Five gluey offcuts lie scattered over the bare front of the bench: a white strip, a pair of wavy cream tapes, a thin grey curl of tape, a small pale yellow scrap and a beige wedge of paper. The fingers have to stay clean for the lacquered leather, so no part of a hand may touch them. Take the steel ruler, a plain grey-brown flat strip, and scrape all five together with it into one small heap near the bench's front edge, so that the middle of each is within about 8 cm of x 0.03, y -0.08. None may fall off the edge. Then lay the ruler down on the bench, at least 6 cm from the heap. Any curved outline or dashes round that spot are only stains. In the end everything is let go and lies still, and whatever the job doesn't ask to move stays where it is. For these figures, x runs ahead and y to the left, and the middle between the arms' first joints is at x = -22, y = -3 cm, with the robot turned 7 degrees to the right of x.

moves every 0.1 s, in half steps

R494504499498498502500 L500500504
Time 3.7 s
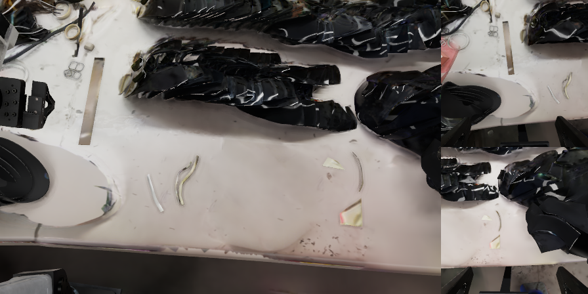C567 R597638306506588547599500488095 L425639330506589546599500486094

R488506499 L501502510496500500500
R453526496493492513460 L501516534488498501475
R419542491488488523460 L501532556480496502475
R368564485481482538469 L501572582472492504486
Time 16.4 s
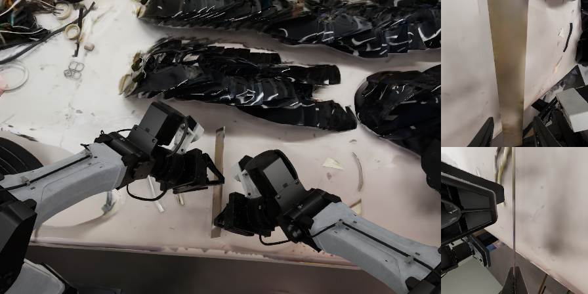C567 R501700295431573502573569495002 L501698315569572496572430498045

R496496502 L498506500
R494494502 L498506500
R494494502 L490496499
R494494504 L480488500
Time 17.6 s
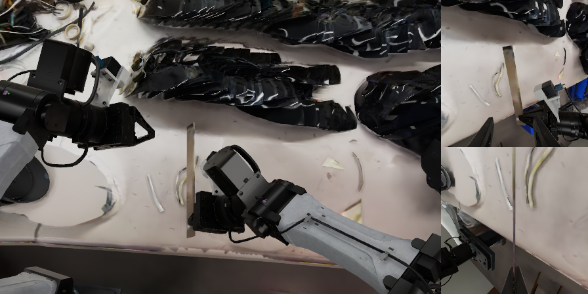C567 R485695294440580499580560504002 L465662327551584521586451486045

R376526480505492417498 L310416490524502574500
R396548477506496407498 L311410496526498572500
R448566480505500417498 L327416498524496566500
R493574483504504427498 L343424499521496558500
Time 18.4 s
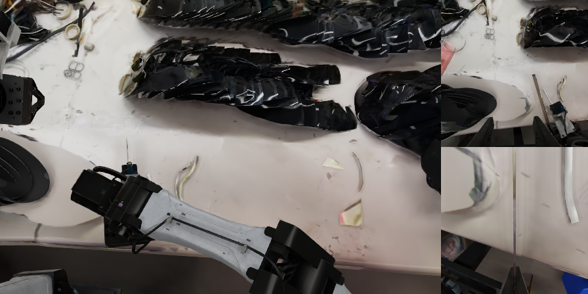C567 R460704290479598500597521514002 L427639330509588547599497486045

R526516504501504486498 L486504495497502508500
R526516502501504486498 L488504497497502506500
R524514502501504486498 L488506497497500506500
R524516502501504486498 L490506497496500504500
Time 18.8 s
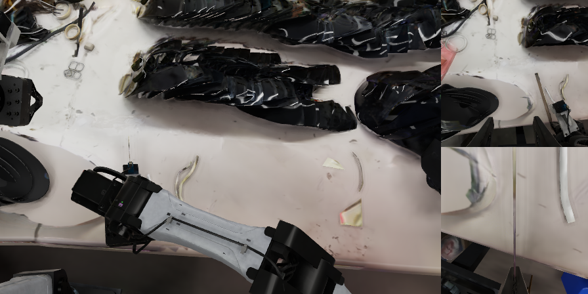C567 R461704290481598501597519513002 L427639330508588547599499486045

R522514502501504488498 L492506497
R514512501499502492498 L494504499
R508508501 L498504500
R504506500
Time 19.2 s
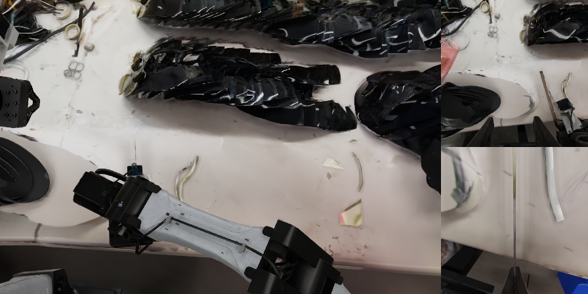C567 R463706290485599501598515512002 L426639330506589546599500486045

hold
hold
hold
hold
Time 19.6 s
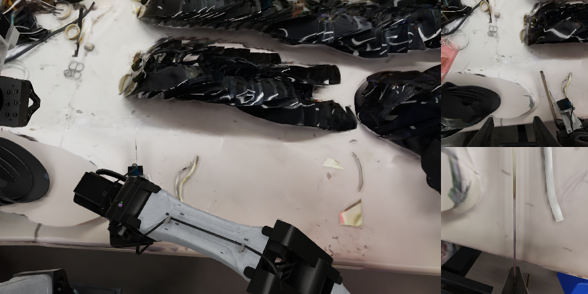C567 R463706290485599501598514512002 L426639330506589546599500486045

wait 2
R498506502496500500498
R496516502492498501498
R496524500488498499498
R494524499486496501498
R492516495490496503498
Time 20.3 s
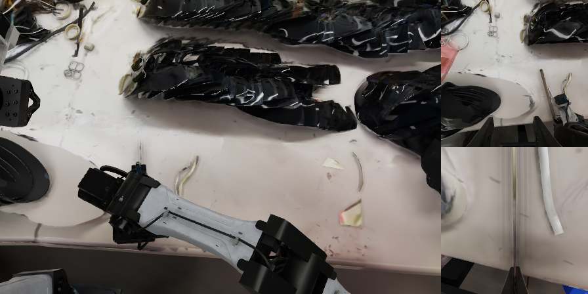C567 R464710292487599498599513510002 L426639330506589546599500486045

R491508491492494503498
R495512486492496501498
R499514486492498497498
R517514485491508489498
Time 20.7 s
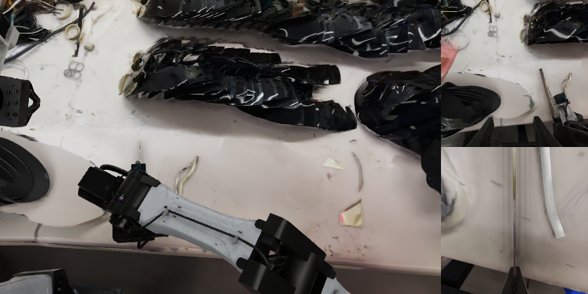C567 R463711293487599498599513510002 L426639330506589546599500486045

R533514485490518481498
R553514484490526479498
R571516482490534477498
R589516481488536477498
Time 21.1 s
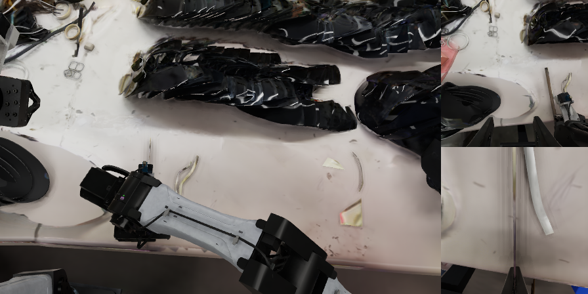C567 R466711292489599498599511500002 L426639330506589546599500486045

R605516481488538475498
R609518483488538477498
R609522481490536481498
R608520477491534485498
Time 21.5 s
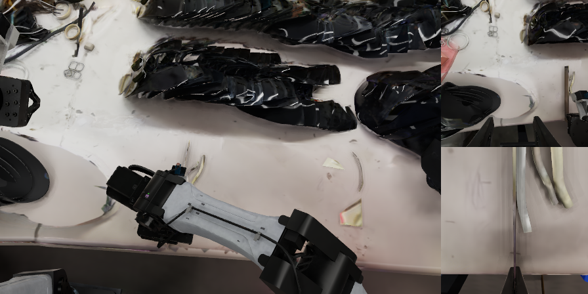C567 R479711291494600496598505483002 L426639330506589546599500486045

R606522475491532485498
R594520474493528487498
R585524479491522487498
R565526481493516491498
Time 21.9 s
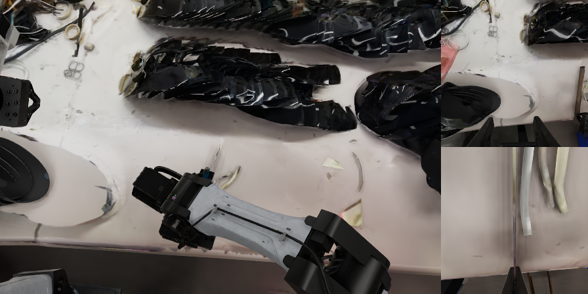C567 R489711290494600496595505471002 L426639330506589546599500486045

R572526478493516489498
R564524479493512487498
R560524477491510485498
R560524477491506483498
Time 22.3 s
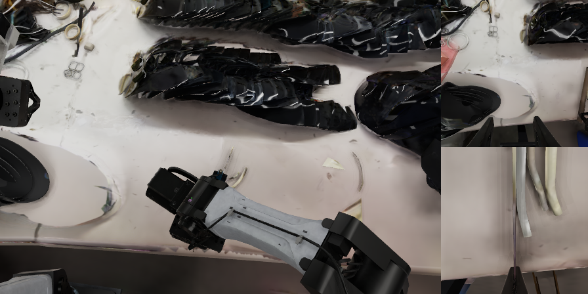C567 R493711290491600497594508465002 L426639330506589546599500486045

R564524475491506483498
R566524474490506481498
R566522472490506481498
R562520473490506481498
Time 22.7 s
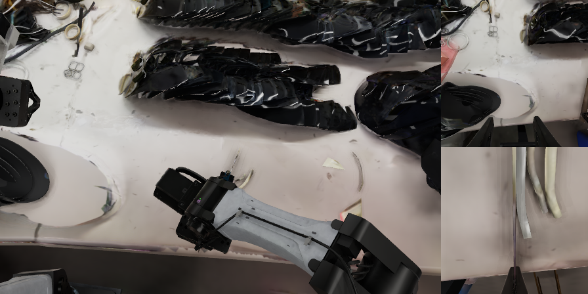C567 R496711289490600497593508463002 L426639330506589546599500486045

R562520473490506481498
R560518475488504481498
R556518475489504483498
R550516476491502483498
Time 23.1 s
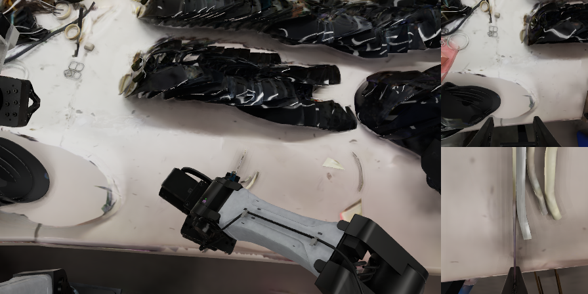C567 R498711289491600497592507462002 L426639330506589546599500486045

R548516474491502483498
R544514474491500483498
R500500500500500500498
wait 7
R496494500
R492490503
R488468505
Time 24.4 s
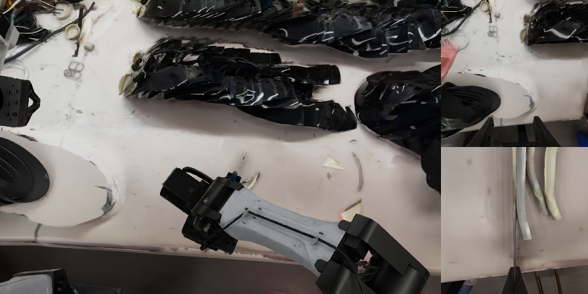C567 R498711289491600497592507461002 L426639330506589546599500486045

R483448507
R496436504
R516438499
R565456487
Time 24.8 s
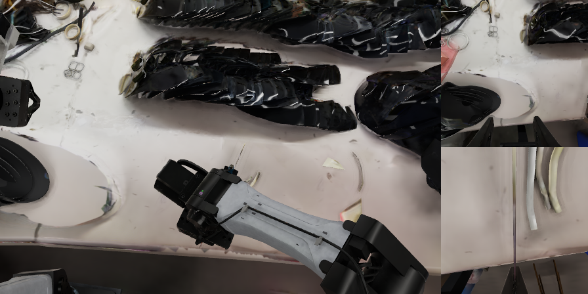C567 R497705290492600497592506461002 L426639330506589546599500486045

R601460485500498496498
R645466482
R667472482502494498498
R681480483504492498498
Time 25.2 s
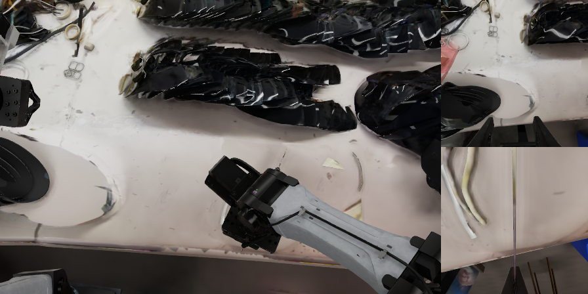C567 R521702288494600495590503457002 L426639330506589546599500486045

R679482485504488498498
R679484483506484496498
R681488479503482494498
R679492475501480494498
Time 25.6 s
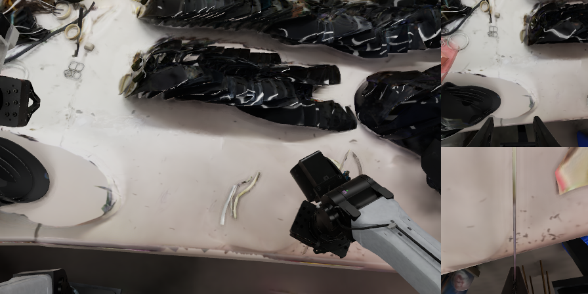C567 R552701286496600497588502453002 L426639330506589546599500486045

R675494475501478494498
R644508476499474494498
R614518476499472494498
R565530483500470496498
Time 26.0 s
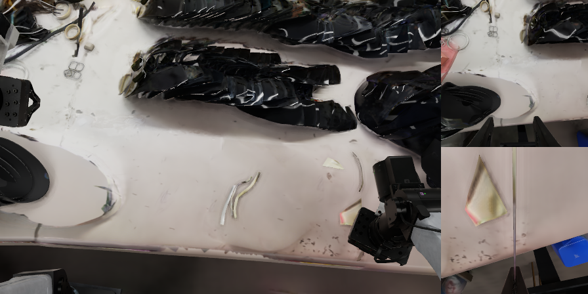C567 R576703283499600495588499453002 L426639330506589546599500486045

R534534493504474500498
R510526503506480501498
R501520508506486501498
R499510510506490501498
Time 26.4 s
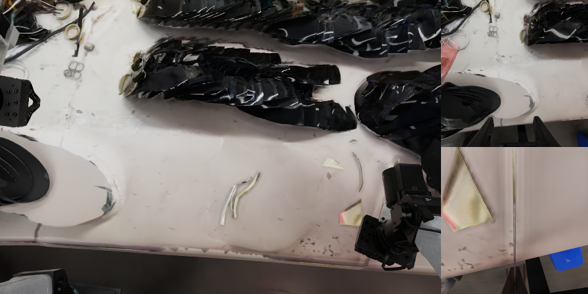C567 R579707282499600495592498460002 L426639330506589546599500486045

R497504508504492502498
R496502504504494502498
hold
hold
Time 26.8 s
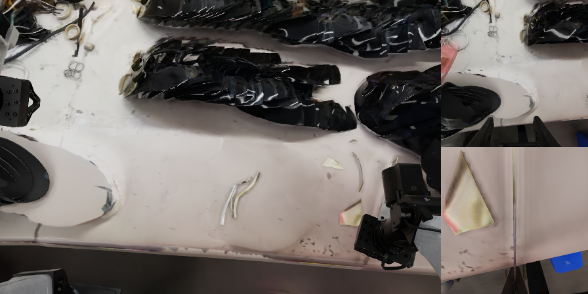C567 R579708282499600496592499461002 L426639330506589546599500486045

hold
hold
hold
R498496502
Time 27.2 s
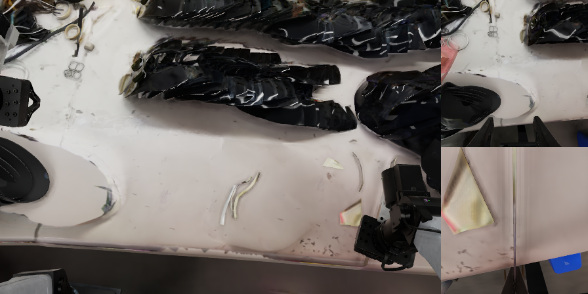C567 R579708282499600496593499462002 L426639330506589546599500486045

R498496502
hold
hold
hold
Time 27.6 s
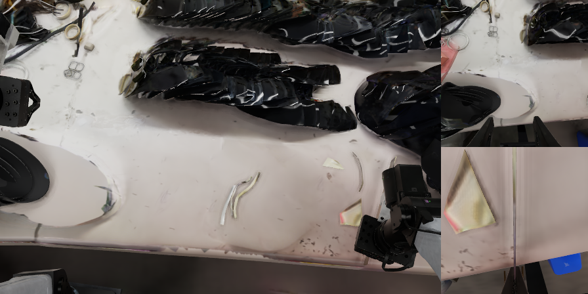C567 R579708282499600497593499463002 L426639330506589546599500486045

hold
R498508500496500502498
R500518500490500503498
R500526500488500505498
R500530502486500505498
R500522504492500503498
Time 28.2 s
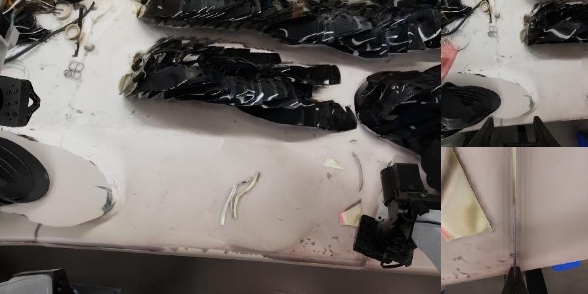C567 R579711282498600492593499463002 L426639330506589546599500486045

R498512502
R494510501494502502498
R490508503494506502498
R473508514494514502498
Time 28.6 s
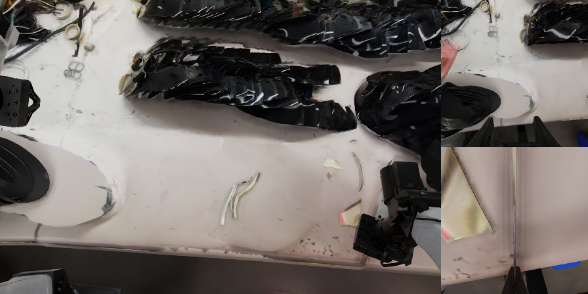C567 R579711283498600491593499462002 L426639330506589546599500486045

R458506526494524502498
R439504539494524504498
R430504546496524504498
R435506542496508504498
